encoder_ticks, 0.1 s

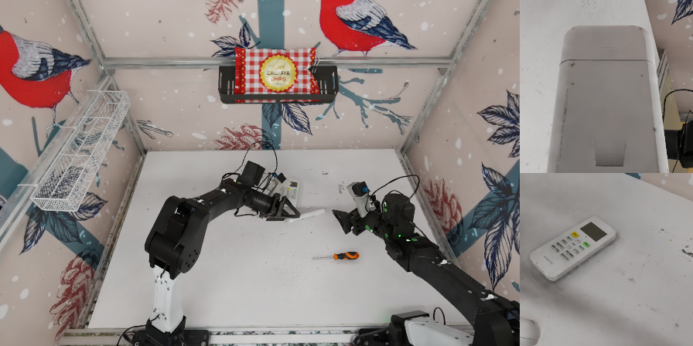R joints 9 65 32 5 -19 -15, 341 -198 168, 77 45 -45, 53 -84 7, 81. L joints -28 116 80 -23 61 -19, 327 -36 133, -19 -89 -42, -35 -34 87, 55. Camera -126 70 885, 64 -1 -77, -1 -100 0
2153,2791,2416,2101,1837,1879,81,1730,3365,2960,1783,2742,1830,55

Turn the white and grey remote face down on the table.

2206,2842,2481,1994,2004,2012,82,1713,3395,2978,1767,2699,2006,42
